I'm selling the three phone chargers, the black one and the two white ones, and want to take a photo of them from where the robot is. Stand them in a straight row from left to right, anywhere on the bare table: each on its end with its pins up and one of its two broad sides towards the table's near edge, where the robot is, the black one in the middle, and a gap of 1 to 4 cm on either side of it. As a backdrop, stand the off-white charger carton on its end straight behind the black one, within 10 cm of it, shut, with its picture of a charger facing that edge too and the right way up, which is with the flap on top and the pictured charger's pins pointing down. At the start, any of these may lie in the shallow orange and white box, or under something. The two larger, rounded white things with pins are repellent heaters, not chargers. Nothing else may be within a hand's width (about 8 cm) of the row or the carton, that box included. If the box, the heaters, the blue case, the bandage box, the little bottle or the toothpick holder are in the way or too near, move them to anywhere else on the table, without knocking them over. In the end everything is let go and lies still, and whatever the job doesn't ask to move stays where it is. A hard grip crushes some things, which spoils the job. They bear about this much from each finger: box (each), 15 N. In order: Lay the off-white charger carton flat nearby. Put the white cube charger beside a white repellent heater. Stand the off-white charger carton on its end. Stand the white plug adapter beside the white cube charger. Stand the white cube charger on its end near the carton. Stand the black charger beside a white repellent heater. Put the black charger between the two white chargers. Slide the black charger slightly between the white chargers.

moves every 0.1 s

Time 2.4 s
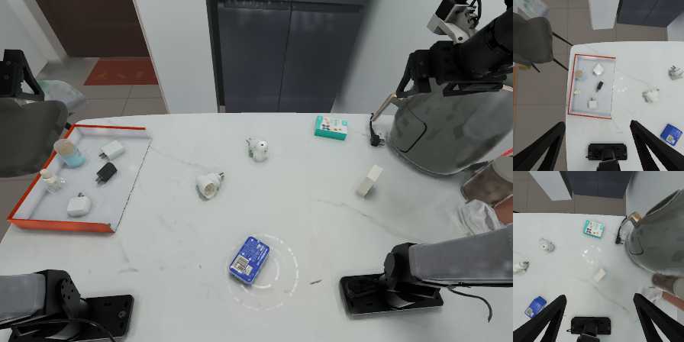C553 R587568347494590544600502508092 L405569333493590544599502511092

R500502500499505504500
R499505500498511507500
R499515499494524517500
R498524498490535525500
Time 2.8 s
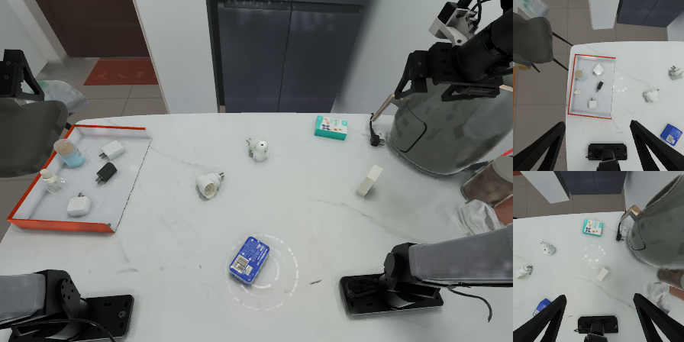C553 R587571346493591541600509496092 L405569333493590544599502511092

R499532497487543531495
R499534499486548534495
R499536500486550536495
R498536501486551536500
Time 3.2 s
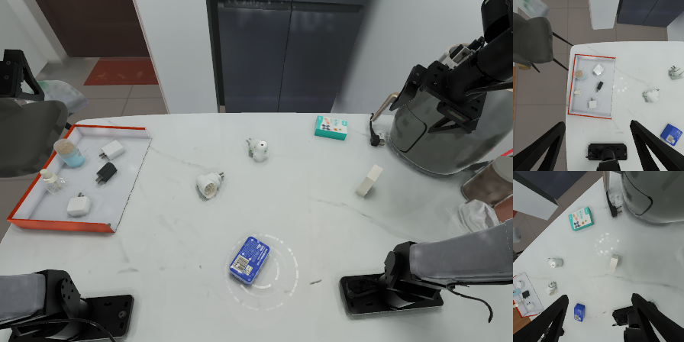C553 R587584341484594531581531450086 L405569333493590544599502511092

R498535501486551536500
R498534502487551536500
R498534503487551537495
R499533503487551537495
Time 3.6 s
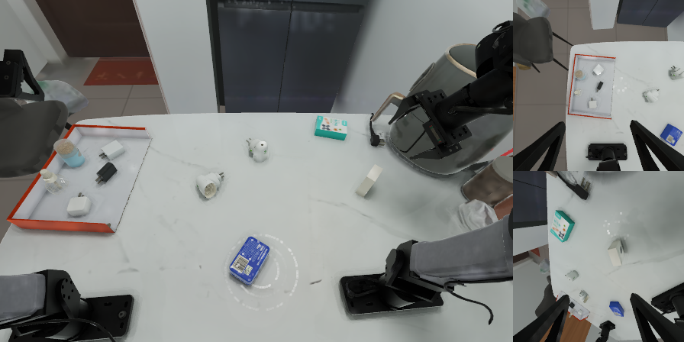C553 R586598337470591529533538414082 L405569333493590544599502511092

R499532504486551537500
R499532505486550537500
R500533504486550537500
R500533504486551537500
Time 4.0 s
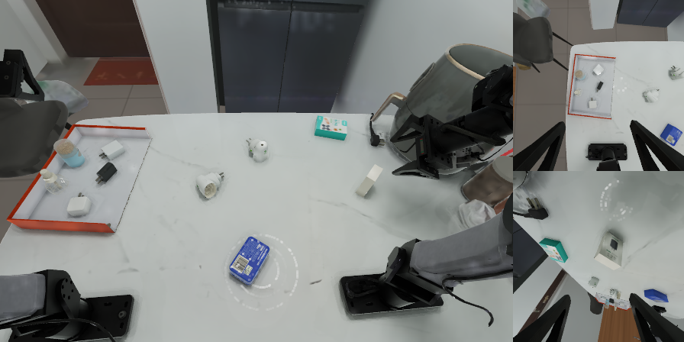C553 R585610335458584534475525406081 L405569333493590544599502511092

R500530501487546534500
R499528499488541530500
R498518498492528522500
R496511497494517516500
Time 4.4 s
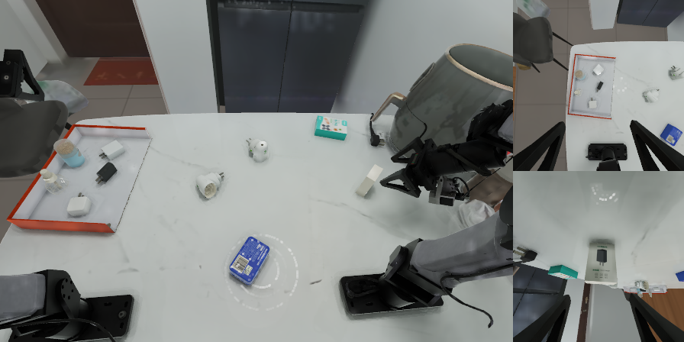C553 R583619334453578541439505421081 L405569333493590544599502511092

R496502500498509510500
R495500500499505508500
R494499499499503507500
R494498498499503507500
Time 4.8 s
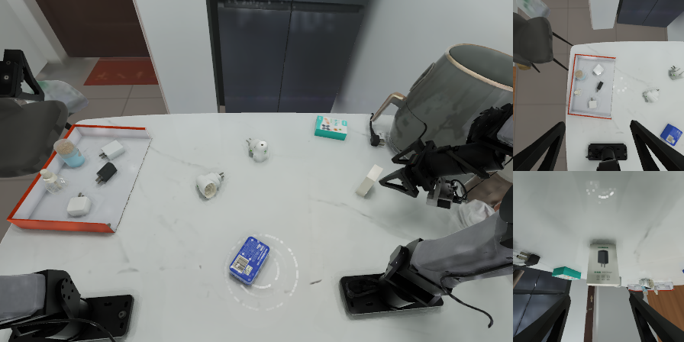C553 R583620334453577543436503423081 L405569333493590544599502511092

R494498497499502507500
R494498497499502507500
R494499497498501506500
R495500497498501504500
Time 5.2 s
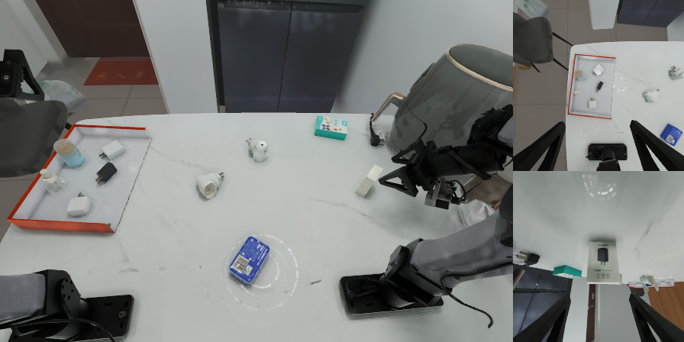C553 R583619335451575544434501424081 L405569333493590544599502511092

R496500496498501503500
R496500496
R497500496
R498499497
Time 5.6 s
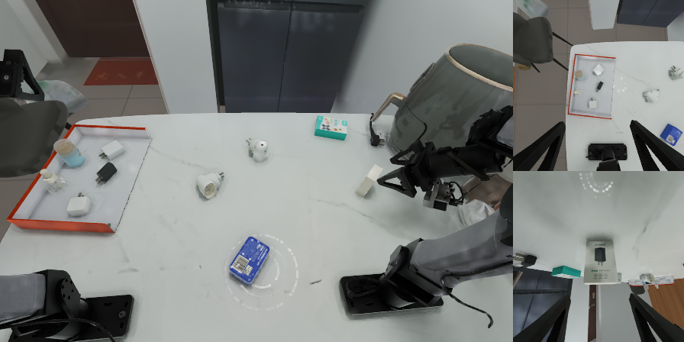C553 R582619334450575543434499425081 L405569333493590544599502511092

R499499498
hold
hold
hold
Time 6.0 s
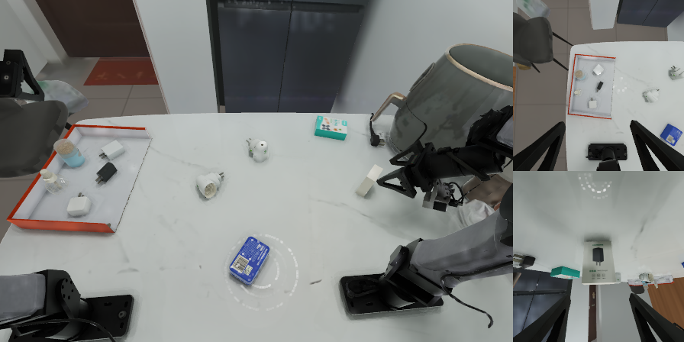C553 R582619334449575543434498425081 L405569333493590544599502511092

hold
R501508506502499498500
R501516512503498497500
R499523515503498497500
R499527517504498497500
R497526515503498497500
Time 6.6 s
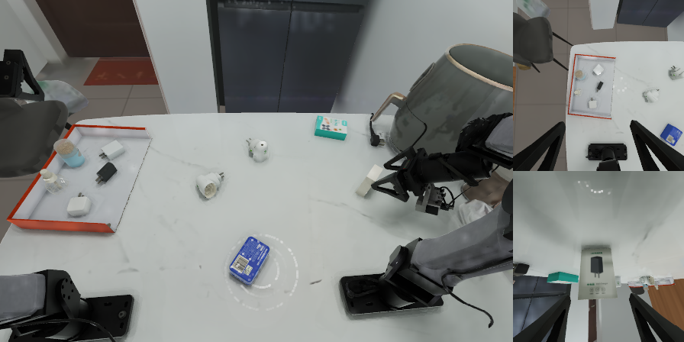C553 R580625334448575542434496425081 L405569333493590544599502511092

R498524514503498497500
R499517512503498497500
R499514510502498498500
R500509508502499498500
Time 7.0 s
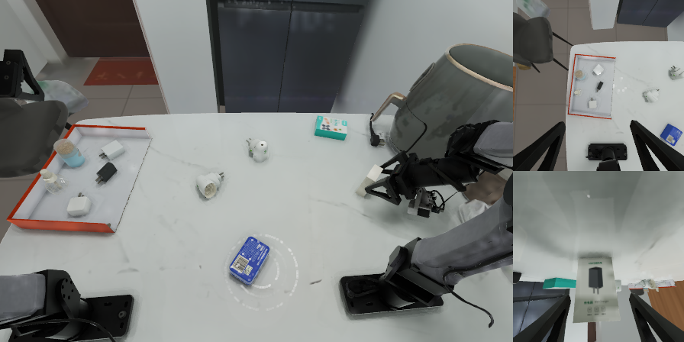C553 R579630335448575541435496424081 L405569333493590544599502511092

R501507508502499498500
R501506507502499497500
R501505507502498497500
R501505507502498497490
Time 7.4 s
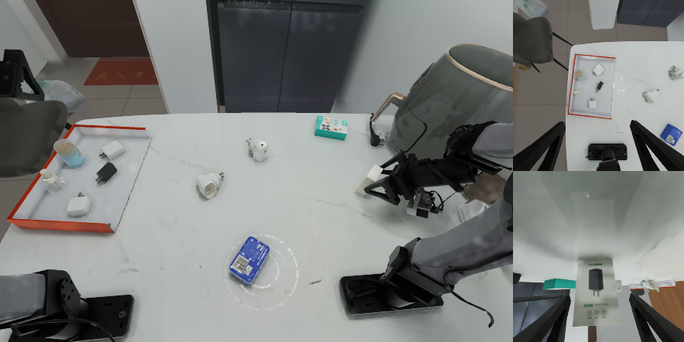C553 R579630335448575541435496424079 L405569333493590544599502511092

R501505507502498497490
R502504506502499498485
R502504504501499498489
R502503501500500499478
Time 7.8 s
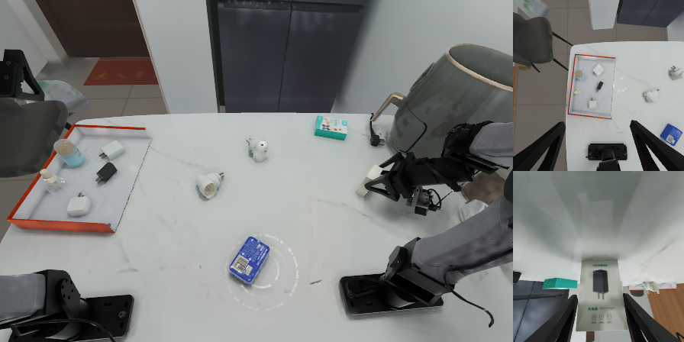C553 R579631337448575542435499424058 L405569333493590544599502511092

R501502500500500499483
R501501499499500499491
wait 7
R498495496498500501500 L500502505501503501500
R496490494497500502500 L499504510501506502500
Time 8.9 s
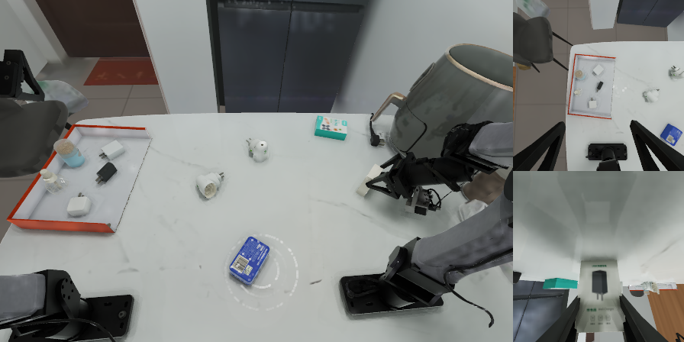C553 R579631337449575542436499424047 L405570333493590544599503510092

R497482494497500502500 L498519522500514504492
R497473494497500501500 L496531533499520505492
R500472497498499496500 L496548541496525505488
R503472502501498492500 L495555546495528505492
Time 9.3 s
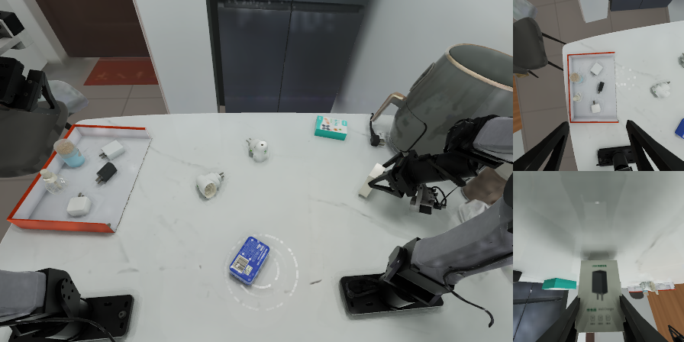C553 R579628336451578539436498423047 L404582340497593537600506493079

R503477503500493482500 L495558547495529505490
R502482502499489473500 L495559547495530504494
R498481505499483464500 L496559546495531504493
R498480507500481460500 L497560544494531503500
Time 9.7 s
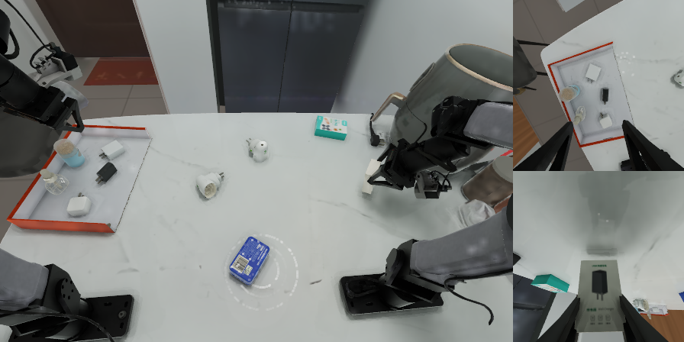C553 R577626337467590530452512413047 L401604352502597526594507467069

R499480509500480457500 L498561542493531503500
R500481510501480456500 L498560541492531502500
R501482511502480455500 L499549541494527501500
R501483513503480455500 L500541538496524501500
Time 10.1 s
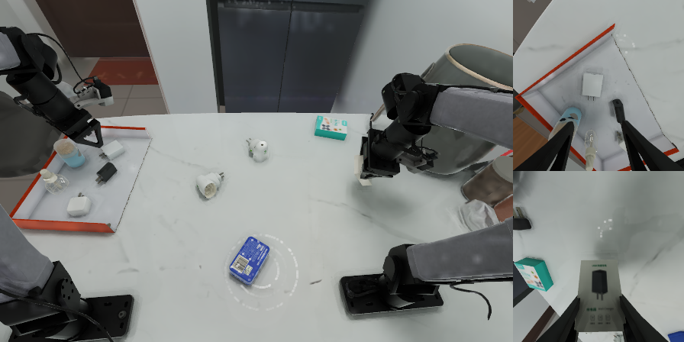C553 R573624339499597525486525404047 L399625363506599512583502444068

R501487515503480455500 L502526527498516500500
R500491516503479455500 L503514518499510500500
R498495517503478455500 L503503510500506500500
R496494519504477455500 L503499506500504500500
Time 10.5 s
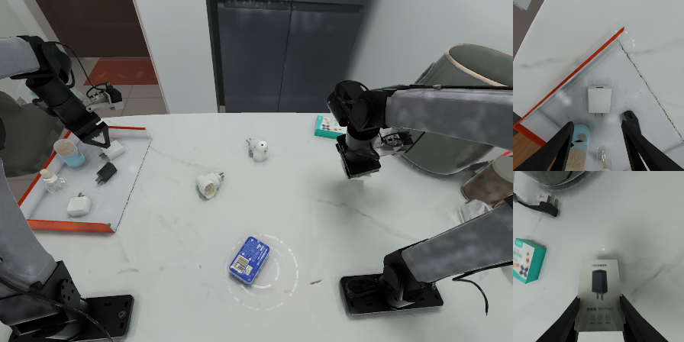C553 R570626340532591527522521405047 L399631368506599511577502437068

R493497522505477456500 L503499503500504499500
R490499523505477457500 L503500502499503499500
R490502520505480466500 L503500502499503499500
R490503516504484474500 L503500502
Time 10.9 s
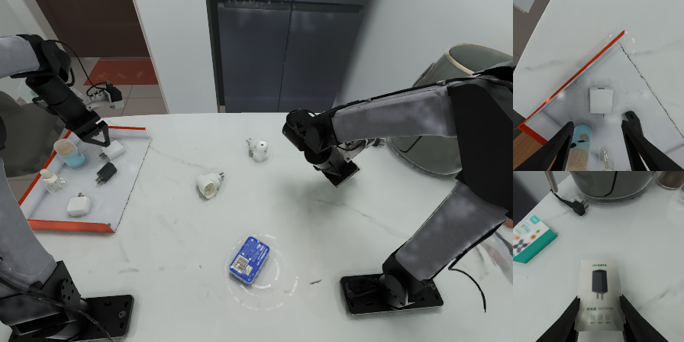C553 R566630344556574537551505414047 L399630369506599512576503436068

R495503514504491485500 L503501500
R499506510503495491500 L504501497
R502508508503498495500 L504501496
R503510505502498496500 L503500496
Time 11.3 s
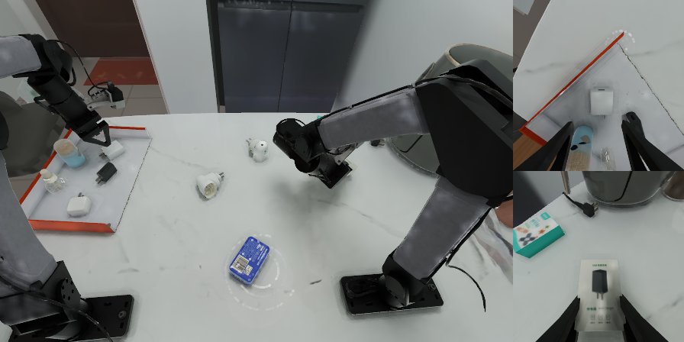C553 R565633346559569542555503417047 L399631370506599511575503434068

R503511503501498496500 L502500497
R504511503500498496500 L502500498
R503507503500499496500
R504503502500499496500
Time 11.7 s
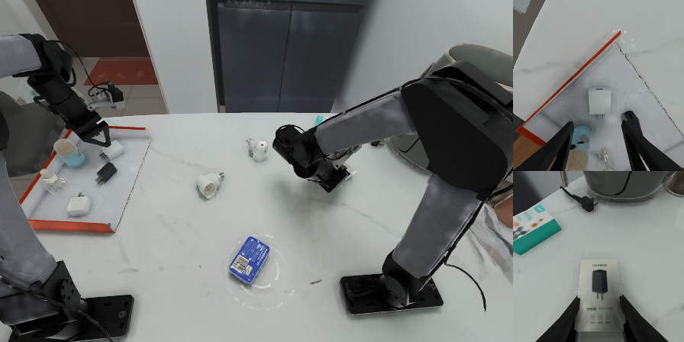C553 R565637346559569541556502417047 L399631369507599510575501434068

R504500502500499496500
R504498502501499496500
R504498502501499496500
R504498502500499497500
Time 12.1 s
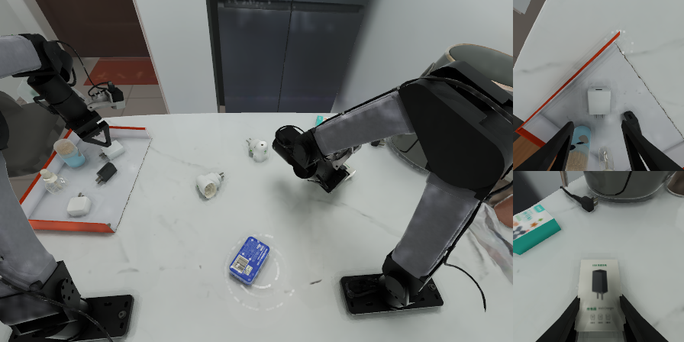C553 R565637346560569542556502417047 L400631369507599510575501434068

R504498501500499497500
R504498501500499497500
R503499501500499497500
R502499501
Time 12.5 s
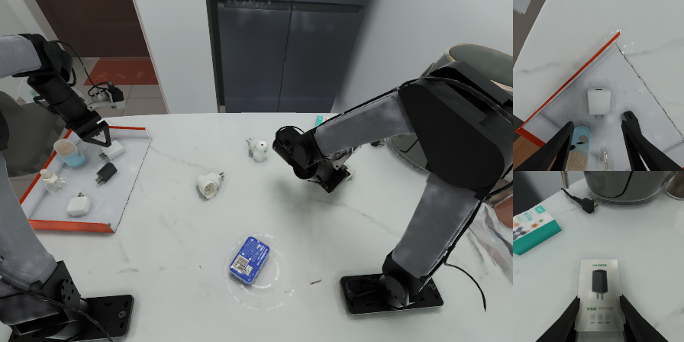C553 R566636346561568542556501417047 L400631369507599510575501434068

R502499501
hold
hold
hold
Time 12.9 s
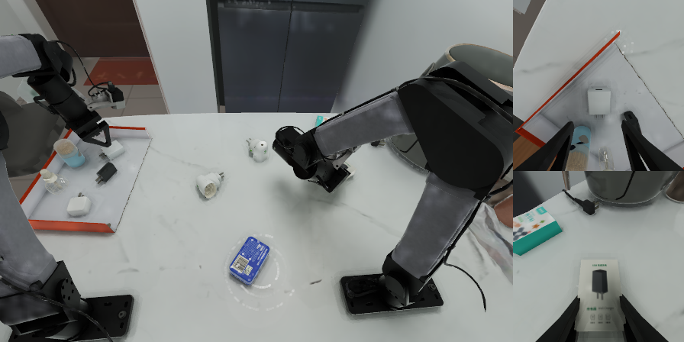C553 R566636346561567542557500418047 L400631369507599510575501434068

hold
R500502500 L500509503502499501500
R500505500 L500518506503498501500
R500506500 L500526505503498501500
R500507500 L500529507503498501500
R499505501 L499527507503498501500
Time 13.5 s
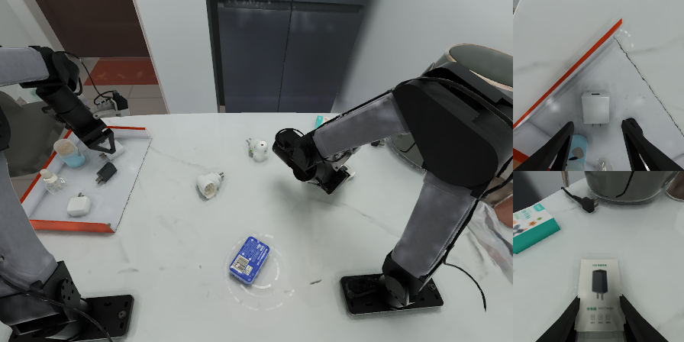C553 R566638346561567542557500418047 L401637368508599509575500434068

R499505501 L499526507502499501500
R499503501 L499519505
L499514504501499501500
L499508503
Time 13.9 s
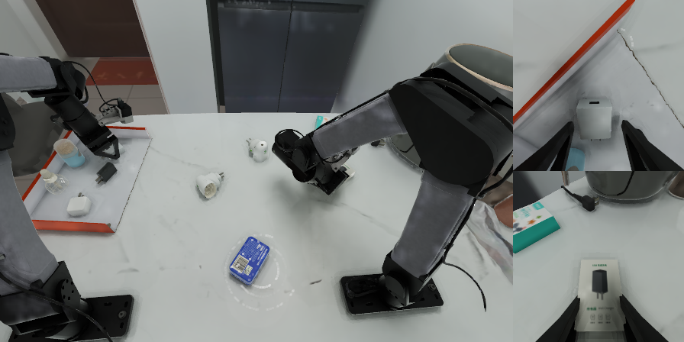C553 R566639346561567542557500418047 L401642368508599509575500434068

L498506504
L498505504502498501494
L498504504502498501494
R500501500500500500518 L498504504502498501488
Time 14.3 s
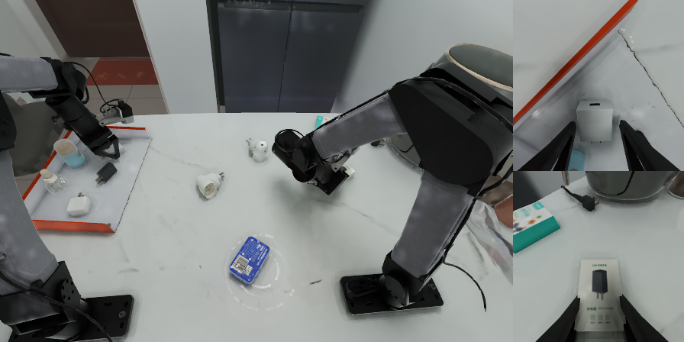C553 R566639346561567542557500418051 L401643369508599509575500434061

R500500499500500500518 L498504503501499501488
R500500499500500500511 L498504502501499501491
L499503501
L499502500
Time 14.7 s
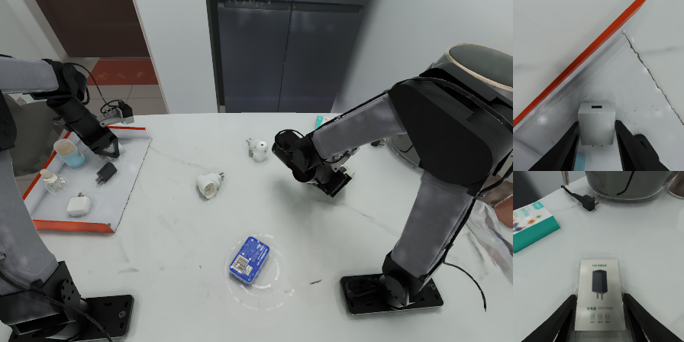C553 R566639346561567542557500418065 L401644369507599510576501435050

hold
hold
R500500500500500500519 L499500500500500501494
R500500500500500500519 L499500499500500500494
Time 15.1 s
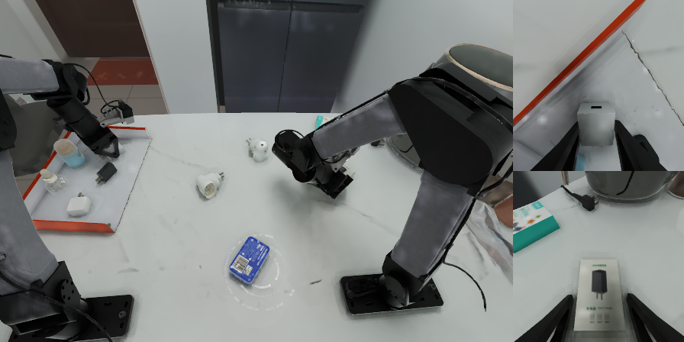C553 R566639346561567542557500418078 L401644369507599510576501435046

R500500500500500500510 L499500499500500500488
L499500499500500500488
L499499500500500500488
L499499500500500500494
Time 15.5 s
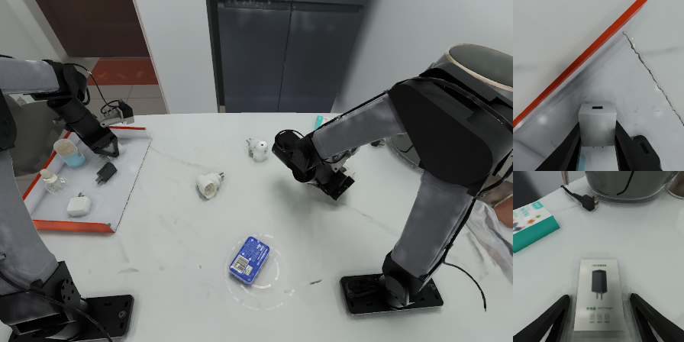C553 R566639346561567542557500418083 L401644369507599510576501435042

L499499500500500500494
L499499500500500500494
L499499500500500500504
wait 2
R500496497499501500508 L500493497499500500500
R501492495499501499508 L501487494498500500500
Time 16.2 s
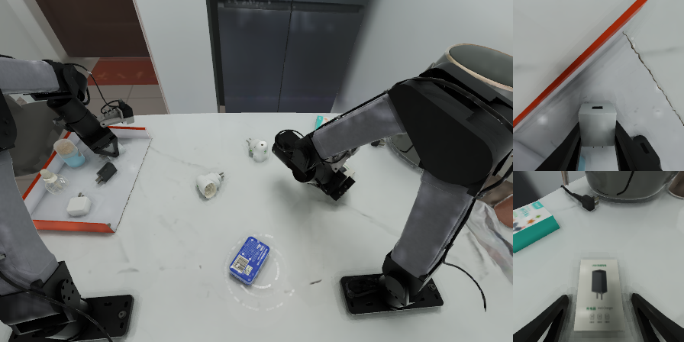C553 R566639346561567542557500418089 L401644369507599510576501435042

R499486493498501499505 L502477495
R496480491 L503467496499498500500
R488478492493498507500 L514459499502493501500
R481476495488496515500 L526454502505488502500
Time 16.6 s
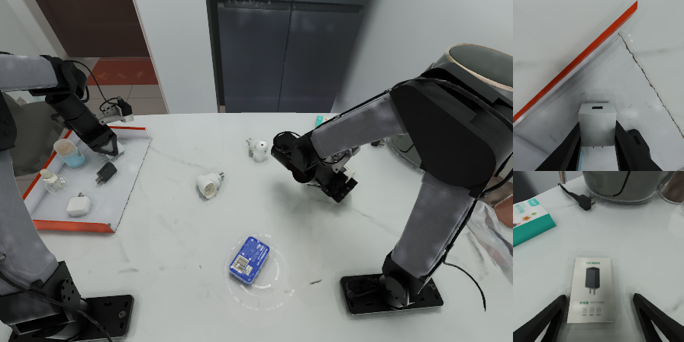C553 R566637344561568539557496418091 L403641368507599508578500437042

R482479495478495531500 L549454496505485501500
R485485493467493542500 L566459489503484500500
R495486492461495549494 L574469482501482500500
R494484491459494553494 L574476481500481500500
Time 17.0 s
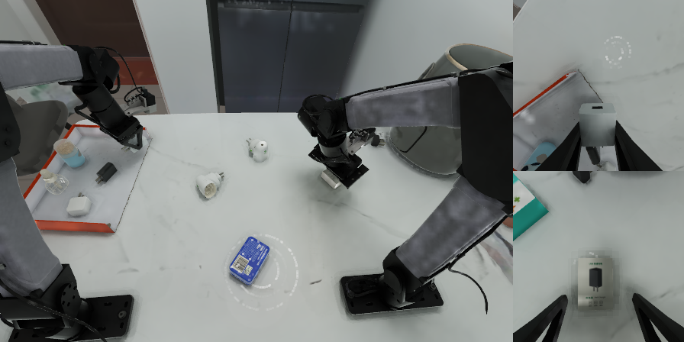C553 R567632345533593518556497417087 L425633366506599510583501445042

R490480490460494556490 L572480481500480501500
R488476489460494558493 L569480483501479501500
R491482493464496553500 L568479484502479501500
R494483496468498548500 L568479483502479501500
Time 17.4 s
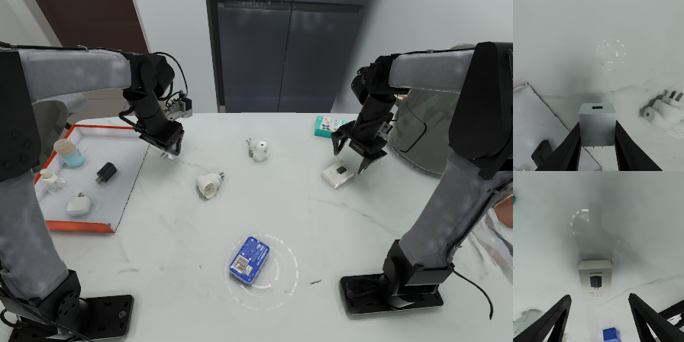C553 R573629350487598487555496417079 L451632359504600508589500455042

R492485498479499535500 L568480484503479501500
R491486502488500524500 L569480488504479501500
R487486497494500516500 L569484490504479501500
R487486496496501512500 L568493490502479502500
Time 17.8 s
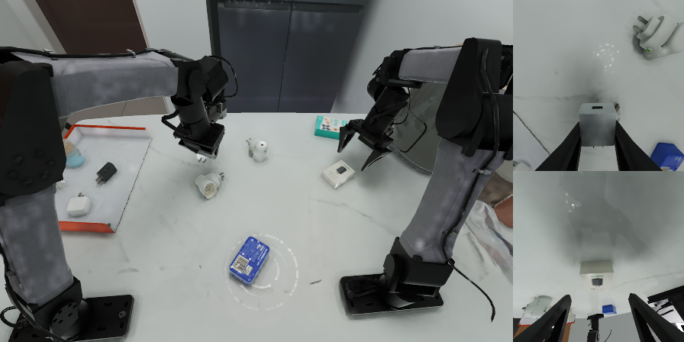C553 R575629352471593476556496417079 L477628353504599511594500467042

R487488496497501510500 L566503487500479503500
R488488497497501509500 L564505485499480504500
R489489498498501509500 L561504488501483503500
R489489498498501508500 L558502491502486502500
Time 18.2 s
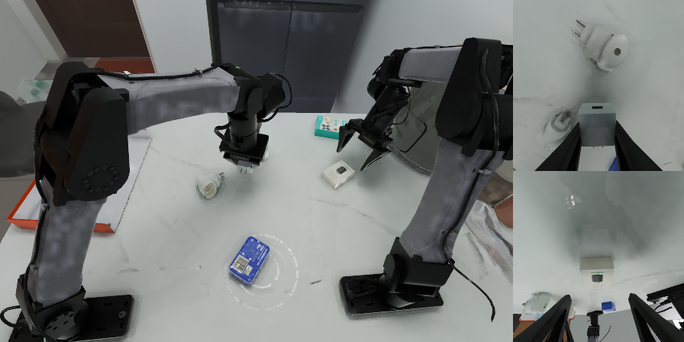C553 R574628352468591475557497418079 L502631348502599510598501478042

R491491498498502507500 L541504498503490501500
R493494498498502505500 L526507503504493500500
R496497499498501504500 L508512505503495501500
R498499499 L501515509504496501500
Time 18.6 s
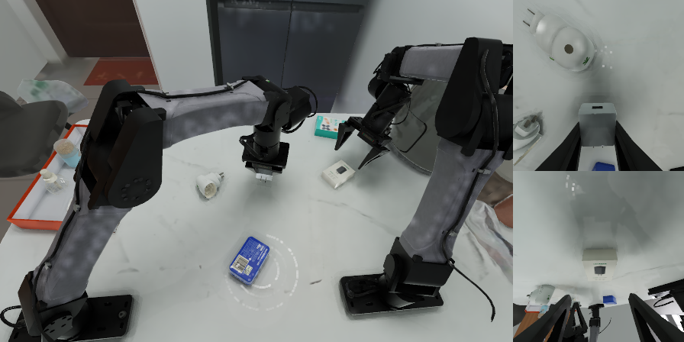C553 R572626351463589474556499417079 L512635346501599510598500482042

L499518509504497501500
L498524507504498501500
L498523506503498502500
L498521506503498501500
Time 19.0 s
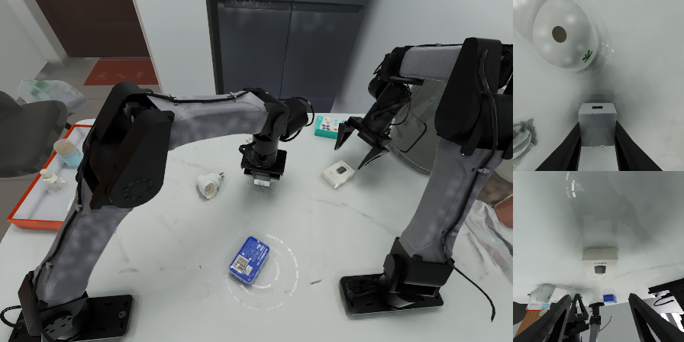C553 R572626351462589473556499417079 L511642345500600510599502483042

L499513507503498501500
L498509506503499501500
L500504507503499501500
L499503506503499501500
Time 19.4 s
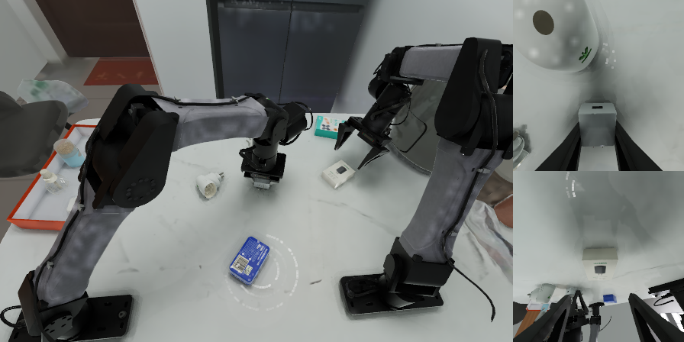C553 R572626351462589473556499417079 L511644345500600510599502483042

L499502506503499501500
L499502506503499501500
L499502506503499501500
L498502506503499501500
L498502505503499501500
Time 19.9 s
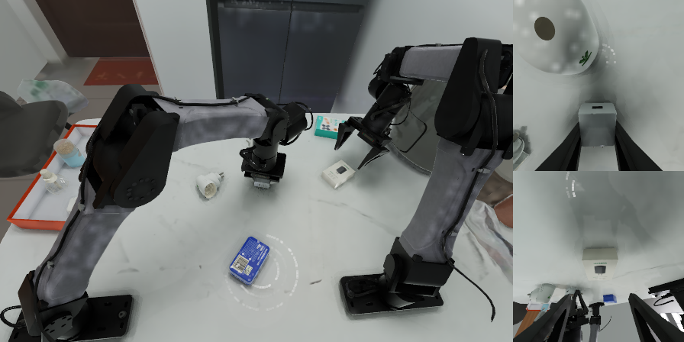C553 R572626351462589473556499417079 L511644346500599511599502484042

L498502503
L499501502
hold
hold
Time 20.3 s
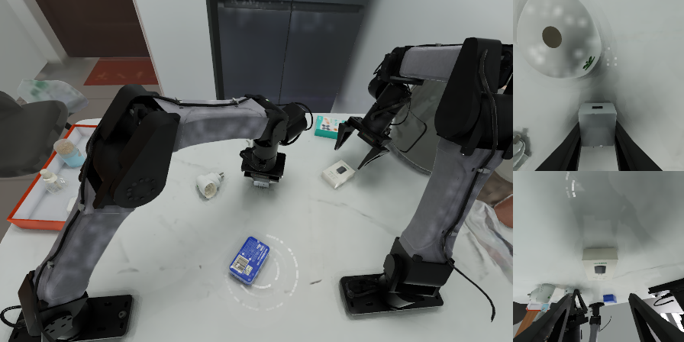C553 R572626351462589473556499417079 L511645347499599513599503484042

hold
hold
R501511503502500499500 L500500499499500500514
R500522506504500499500 L500500499499500500510
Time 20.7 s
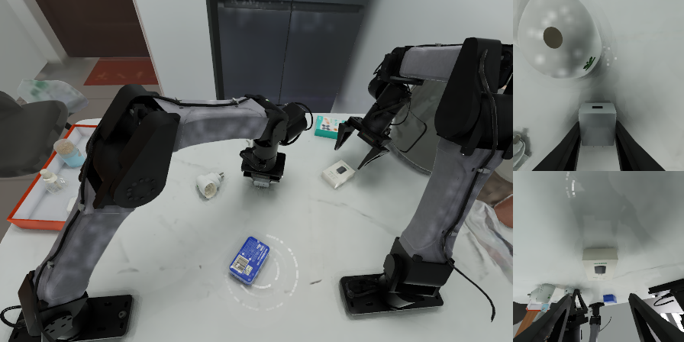C553 R572627351462589473556499417079 L511645347499599513599503484049

R499530504504500499500 L500500499499500500516
R498533503503500499500 L500500499499500500508
R497531503 L500500499499500500516
R496529503502500499500 L500500500500500500511
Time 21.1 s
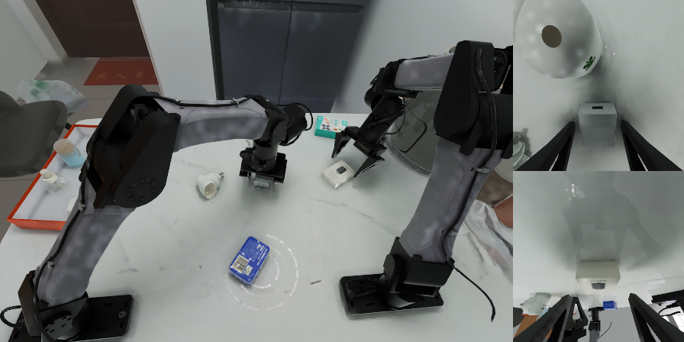C553 R572634350462589474556499417079 L511645347499599513599503484068

R496523501501499499500 L501499500500500500506
R496517500500499499500
R497512501
R498510501 L501498501
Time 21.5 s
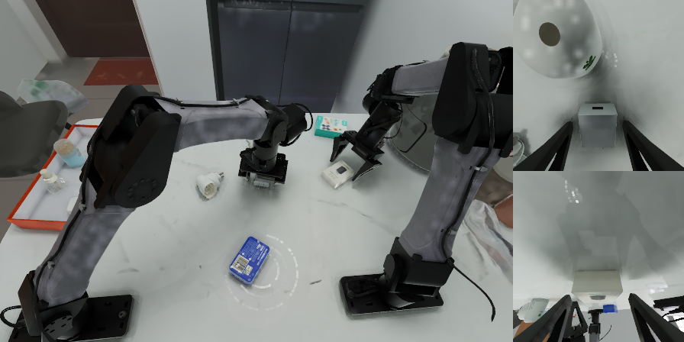C553 R571637349462589474556499417079 L511645347498599513599503484071

R498509500 L501498501
R497509500 L501498501
R497509500500500499492 L501498501
R498508500500500499492 L501498501
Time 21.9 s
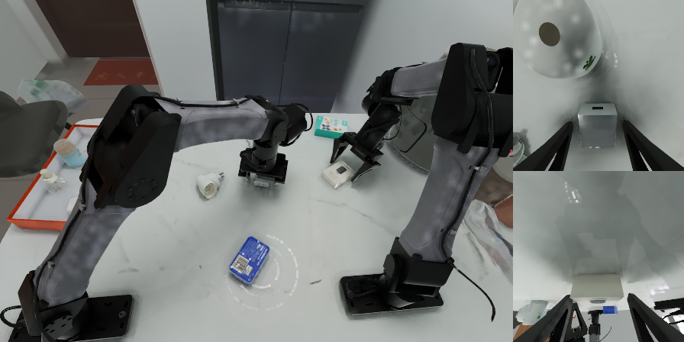C553 R571639349462589474556499417074 L511645347499599513599503484071

R498505501500500500485 L501498501
R498502501500500500489 L501498501
R498500501500500500478
R499499500500500500483
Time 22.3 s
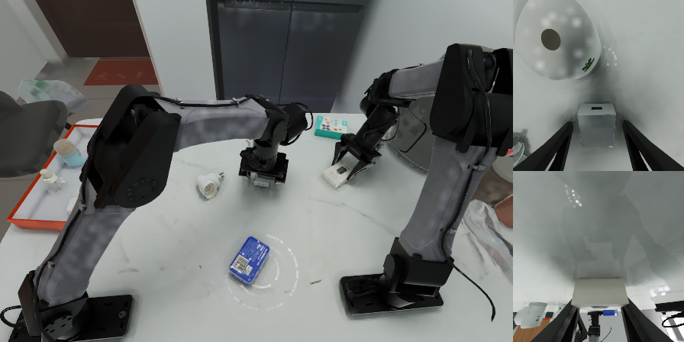C553 R571640350462589474556499417050 L511645347499599513599503484071

R500499500500501500491
hold
hold
hold
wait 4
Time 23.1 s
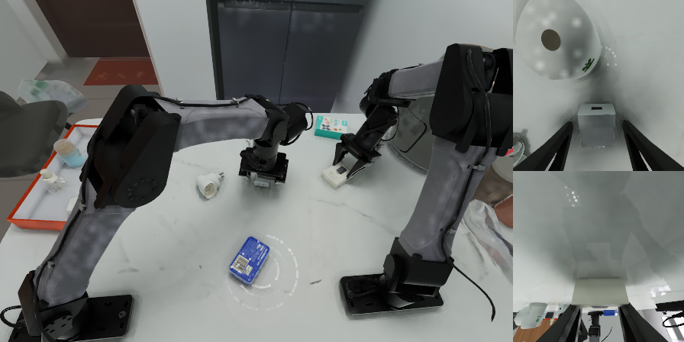C553 R571640350462589474556499417047 L511645347499599513599503484071

R500491497499500500500 L498495498499500500521
R500483493497500500500 L497490496499500501521
R500471493497500500500 L496481494498500501511
R500458492497500500500 L495474493
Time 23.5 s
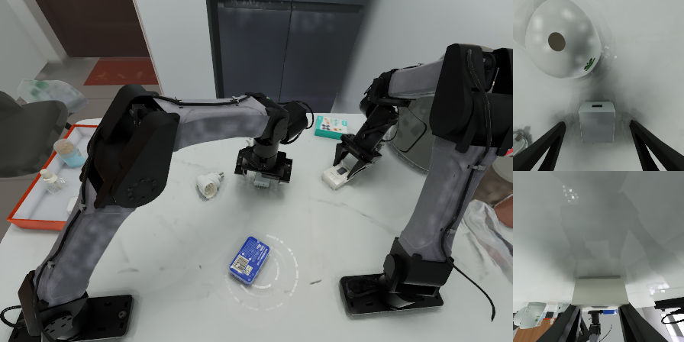C553 R571638348462588472555497417047 L511643347498599512599504484091

R501451500501499499500 L495463493
R501449506506498498500 L494454492500500499500
R500455514517494494500 L480444490499500496500
R498462519527490489500 L466438487498500494500
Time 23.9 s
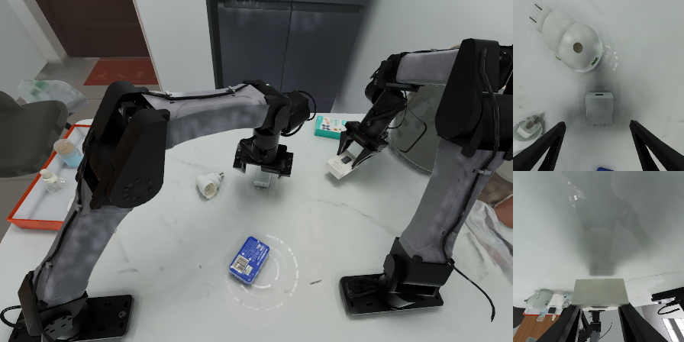C553 R571629351466591478557501418047 L509635346498599512599504485091

R492466520537484485500 L443446484494499495500
R488471521544480481500 L425463482491498497500
R486473523548478479500 L415483477486499500500
R486473528550477479500 L415494473484500501500
